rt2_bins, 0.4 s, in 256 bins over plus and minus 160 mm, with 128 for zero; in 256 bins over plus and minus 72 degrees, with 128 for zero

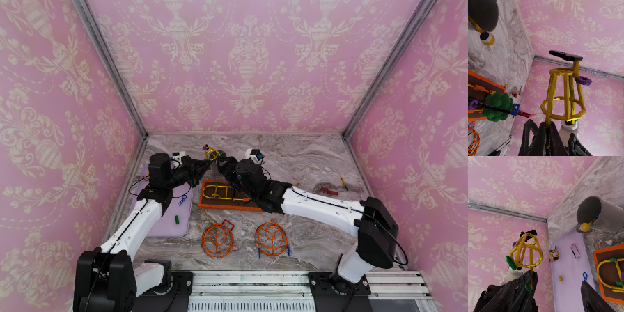R 328 94 266, 76 55 -35, -8 -45 -89, 68. L 341 155 264, 62 -76 -21, 25 -6 97, 5. Camera -120 58 882, 63 0 -78, 0 -100 0

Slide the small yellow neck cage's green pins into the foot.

0 129 129 127 128 128 128 70 128 128 127 128 128 129 255
